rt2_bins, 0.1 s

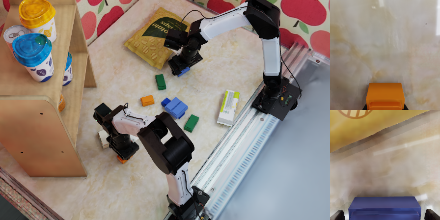R 352 -183 23, 23 -7 -97, -27 -96 0, 83. L 291 259 23, -1 1 -100, -98 18 1, 31. Camera -135 607 1170, 31 -43 -85, -80 -59 1

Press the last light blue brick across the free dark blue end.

0 128 128 128 128 128 128 29 128 128 128 128 128 128 205
